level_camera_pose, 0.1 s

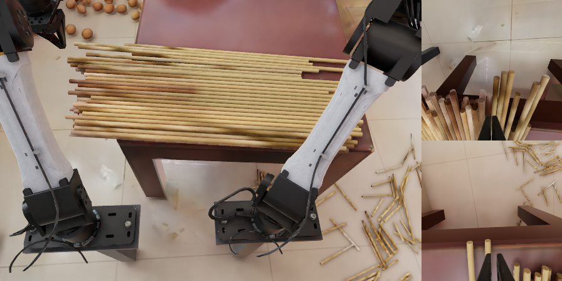R 438 534 516, 24 97 1, -7 2 -100, 8. L -332 527 522, 11 99 -9, 1 9 100, 3. Camera 608, 4 89 46, 100 -4 0
R609633379524597501493502400008 L417632381511599491501509600003

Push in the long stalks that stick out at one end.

R616641382525596507497508400008 L413639375514598483504516599003
